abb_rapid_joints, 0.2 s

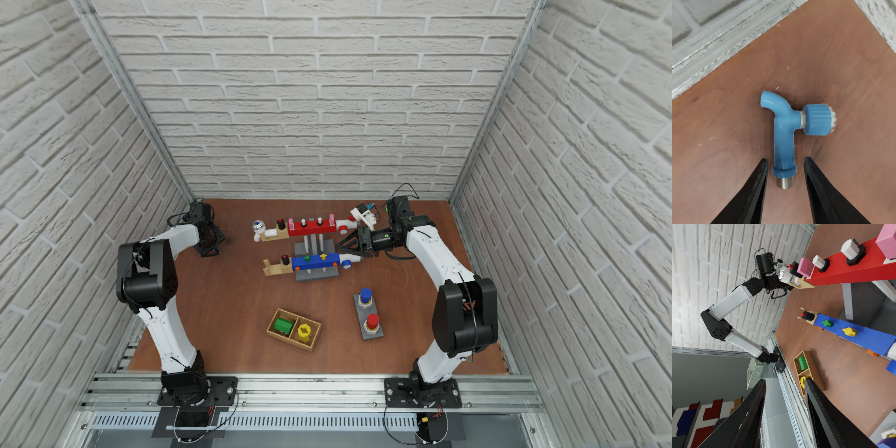R joints 11 94 77 -50 -67 4, 315 -91 242, -1 94 -35, 37 -32 -87, 39. L joints 7 117 79 -23 -11 -38, 477 398 42, 45 25 -86, 70 -69 18, 36. Camera -140 -73 889, 64 1 -77, 1 -100 0
T_ROB_R: MoveAbsJ [10.8,93.6,77.3,-50.0,-67.0,3.8], vmax, fine, tool0;
T_ROB_R: g_MoveTo 38.6;
T_ROB_L: MoveAbsJ [7.4,117.0,78.8,-22.9,-11.1,-38.0], vmax, fine, tool0;
T_ROB_L: g_MoveTo 35.5;

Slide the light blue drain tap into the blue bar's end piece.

T_ROB_R: g_MoveTo 38.3;
T_ROB_L: MoveAbsJ [8.0,119.7,79.8,-21.4,-10.8,-38.0], vmax, fine, tool0;
T_ROB_L: g_MoveTo 35.2;
